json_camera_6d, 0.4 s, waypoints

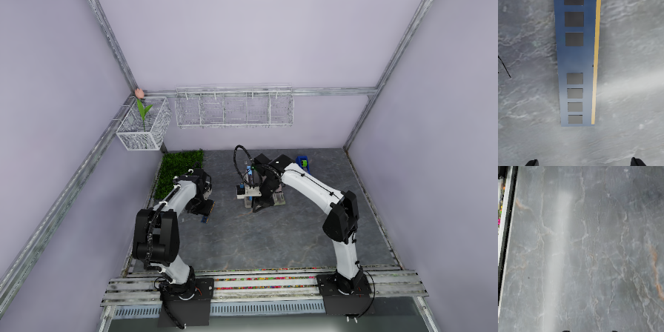R 24 173 790, -43 77 47, -16 -58 80, 25. L -211 218 880, 1 64 77, 98 17 -14, 53. Camera 889, 0 -63 -77
{"right": {"position": [0.024, 0.173, 0.790], "rotation": [-0.889, -0.272, -0.368, -0.155, -0.577, 0.802], "gripper": 0.025}, "left": {"position": [-0.211, 0.218, 0.880], "rotation": [0.220, -0.752, 0.621, 0.975, 0.166, -0.144], "gripper": 0.053}}

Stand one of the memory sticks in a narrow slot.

{"right": {"position": [0.024, 0.173, 0.790], "rotation": [-0.889, -0.272, -0.368, -0.155, -0.577, 0.802], "gripper": 0.024}, "left": {"position": [-0.213, 0.255, 0.927], "rotation": [0.238, -0.749, 0.618, 0.971, 0.182, -0.153], "gripper": 0.052}}
